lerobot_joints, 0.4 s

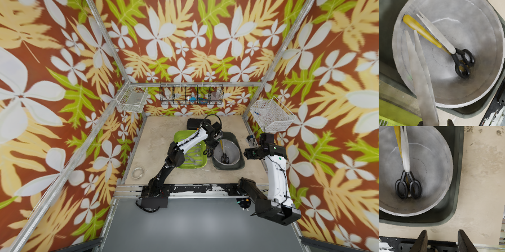R joints -17 55 64 -79 -8 -20, 185 -335 204, 36 3 -93, 8 -100 0, 35. L joints -53 134 136 -79 15 -1, 269 -120 144, -8 -33 -94, -79 -55 26, 27. Camera -119 64 893, 63 0 -78, -1 -100 0
{"right_j1.pos": -17.2, "right_j2.pos": 55.4, "right_j3.pos": 64.0, "right_j4.pos": -78.8, "right_j5.pos": -8.5, "right_j6.pos": -20.5, "right_grip.pos": 37, "left_j1.pos": -52.9, "left_j2.pos": 134.1, "left_j3.pos": 136.4, "left_j4.pos": -78.9, "left_j5.pos": 14.6, "left_j6.pos": -0.9, "left_grip.pos": 29}

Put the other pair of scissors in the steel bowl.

{"right_j1.pos": -17.2, "right_j2.pos": 55.4, "right_j3.pos": 64.0, "right_j4.pos": -78.8, "right_j5.pos": -8.5, "right_j6.pos": -20.5, "right_grip.pos": 37, "left_j1.pos": -61.2, "left_j2.pos": 137.7, "left_j3.pos": 134.9, "left_j4.pos": -59.1, "left_j5.pos": 2.8, "left_j6.pos": -51.7, "left_grip.pos": 0}
